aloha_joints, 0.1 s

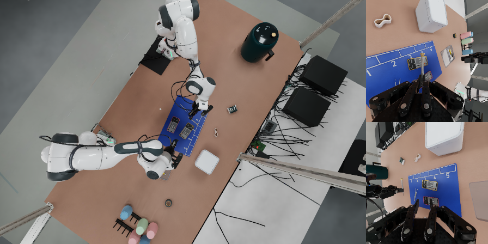R joints 13 2 15 -130 51 139 -11, 467 -164 223, 0 58 -82, 4 -82 -58, 36. L joints -38 16 -4 -121 -63 150 24, 461 53 175, 1 -63 -78, -21 -76 61, 9. Camera 513 -136 1423, -7 10 -99, 84 54 0
[-0.662, 0.276, -0.065, -2.117, -1.096, 2.615, 0.415, 0.10, 0.235, 0.037, 0.253, -2.269, 0.894, 2.433, -0.200, 0.40]

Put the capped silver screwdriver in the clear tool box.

[-0.691, 0.279, -0.108, -2.092, -1.231, 2.644, 0.286, 0.00, 0.269, 0.164, 0.304, -2.122, 1.079, 2.439, -0.253, 0.40]
